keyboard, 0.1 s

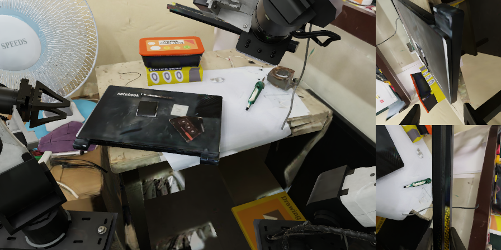R 131 170 423, 15 53 83, 36 -81 46, 19. L -286 381 471, 86 42 28, -48 86 18, 47. Camera 439, 2 67 74, 100 -3 0

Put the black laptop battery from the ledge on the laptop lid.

R> a12 f7 q1 x12
